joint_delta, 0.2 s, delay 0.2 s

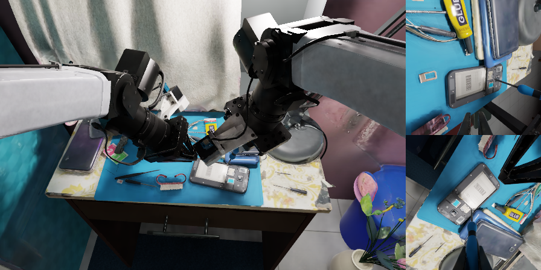R joints 24 110 89 -57 -8 -104, 364 -43 114, 12 21 -97, 77 59 23, 12. L joints -13 108 70 -36 33 -12, 360 54 73, 10 -58 -81, -13 -81 57, 10. Camera 50 -4 546, 61 6 -79, 8 -100 -2

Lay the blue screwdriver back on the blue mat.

R459447441547376601488 L504512620341535224510
